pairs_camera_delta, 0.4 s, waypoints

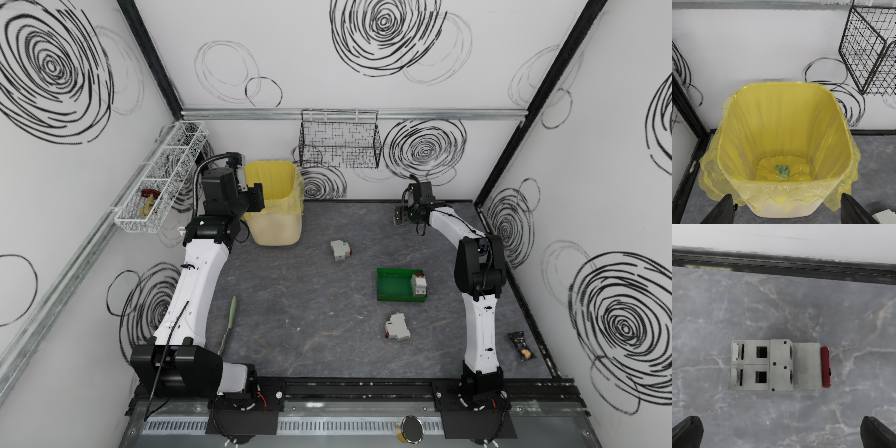R 283 -30 1078, -5 3 100, 100 -4 5, 90. L -238 -99 756, 1 -47 88, 100 1 -1, 59. Camera 888, 0 -65 -76

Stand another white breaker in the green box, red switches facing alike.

R: position x=-1 y=-5 z=+1 rotation rx=+1.4 ry=+0.3 rz=-0.2 grip=+1 | L: position x=+0 y=+0 z=+0 rotation rx=+0.1 ry=+0.0 rz=+0.0 grip=-1
